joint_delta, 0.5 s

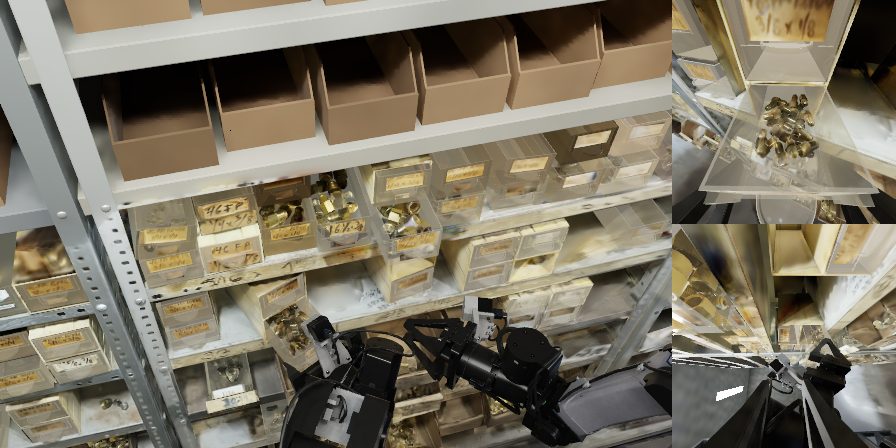R joints 33 87 22 63 -9 89, 322 -1 122, 74 67 -5, -4 -3 -100, 36. L joints -34 103 36 31 -51 -32, 388 149 20, 86 35 -36, 39 -92 3, 91. Camera -183 255 979, 65 -17 -74, -25 -97 0

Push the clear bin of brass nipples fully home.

R500500500500500500501 L507493488521523530450
